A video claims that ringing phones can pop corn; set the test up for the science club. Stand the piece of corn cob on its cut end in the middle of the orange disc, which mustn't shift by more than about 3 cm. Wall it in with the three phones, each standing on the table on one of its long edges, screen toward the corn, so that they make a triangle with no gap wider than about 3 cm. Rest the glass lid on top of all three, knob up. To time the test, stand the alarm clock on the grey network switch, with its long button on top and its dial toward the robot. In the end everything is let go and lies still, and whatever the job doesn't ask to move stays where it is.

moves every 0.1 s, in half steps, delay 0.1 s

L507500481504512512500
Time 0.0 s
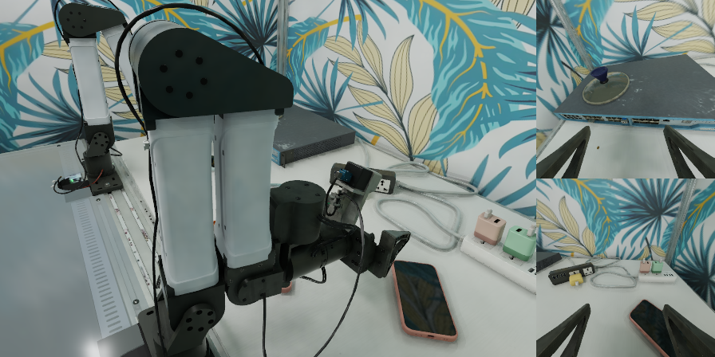C529 R544580360583507555555500416094 L473585500569524568565520427093

L514498462508522521500
L521494447512532531500
L527494437514538534500
L530498436515540540500
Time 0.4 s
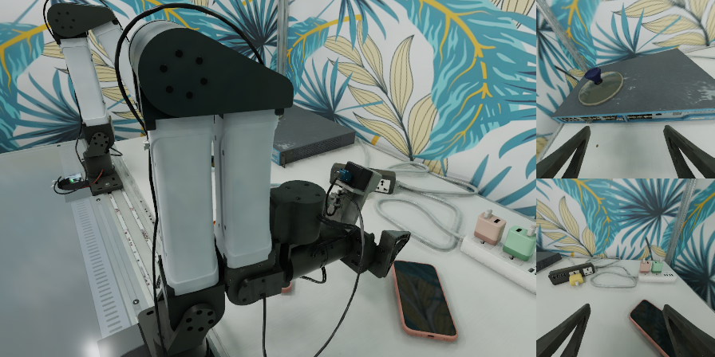C529 R544580360583507555555500416094 L475584495574529561554529421093

L527506437516542543500
L525508436515542544500
L522508434515542544500
L522508434515542544500
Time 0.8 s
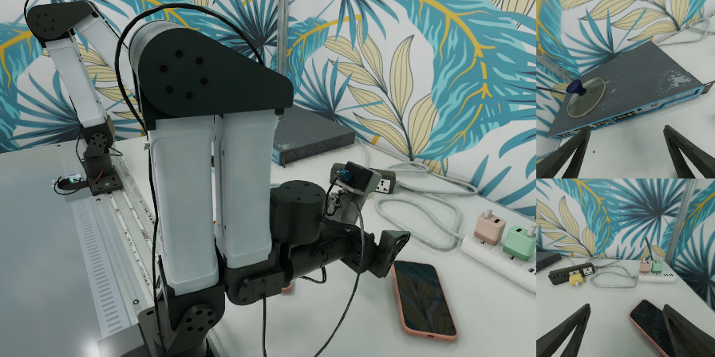C529 R544580360583507555555500416094 L480583485578539549531543415093

L520506433516542543500
L517506435516542543500
L517506435516542543500
L515502434516542543500
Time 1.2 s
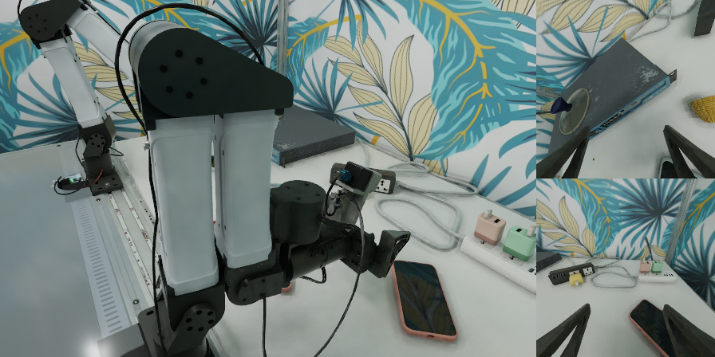C529 R544580360583507555555500416094 L484584476577552537505553415093

L515502434514542542500
L512506435515542544500
L511514436514542546500
L508520434516542547500
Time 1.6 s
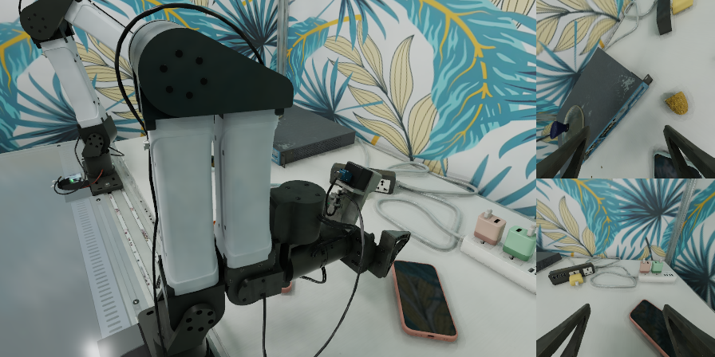C529 R544580360583507555555500416094 L488581466574562526479558421093

L505522435514542546500
L505520435514542546495
L504518437514542546495
L504516437514542546500
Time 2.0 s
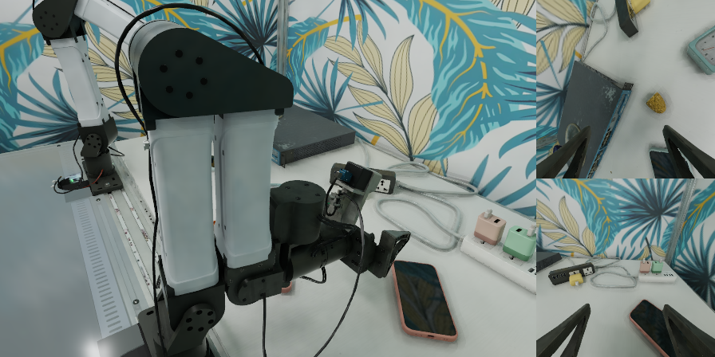C529 R544580360583507555555500416094 L492582456564574518453557432089

L501518437514542546500
L498520438514542546500
L496522439514542549500
L494522437514542549500
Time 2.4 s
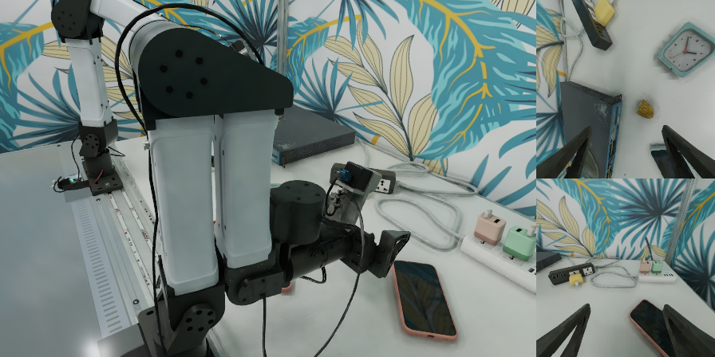C529 R544580360583507555555500416094 L496582447552584512431550448089

L493522439514542549500
L489524442514542549500
L486528442514540549500
L485530444513540551500
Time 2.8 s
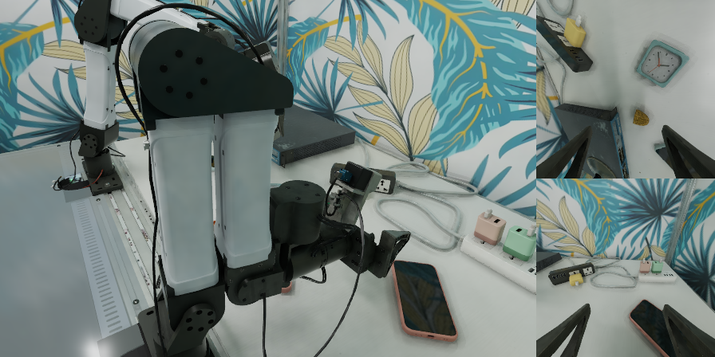C529 R544580360583507555555500416094 L500583438540591510416541464089

L484532446515542552500
L482534449514540549500
L476536455514536546500
L470534465511530542500
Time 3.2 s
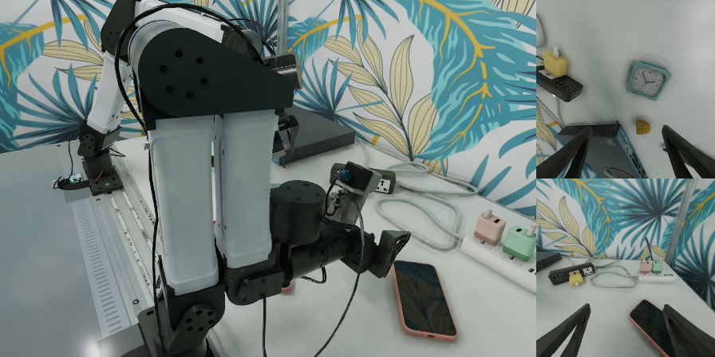C529 R544580360583507555555500416094 L504587427524596510404526486089

L470530477510524537500
L472528485510520534500
L472524488508518529500
L475524487508516526500
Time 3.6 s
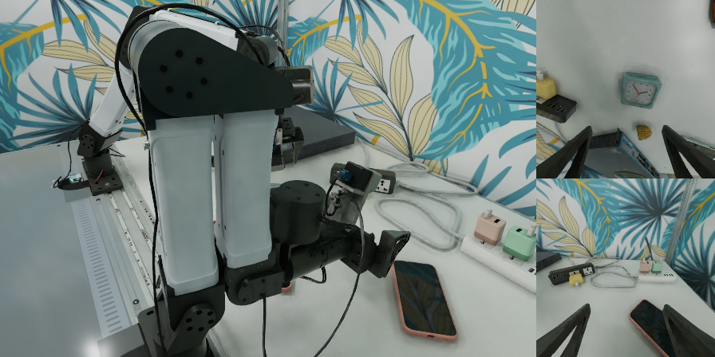C529 R544580360583507555555500416094 L505590423515598512401516496089

L474524489508514526500
L477522488507514523500
L479524489507512523500
L475520494505510522500
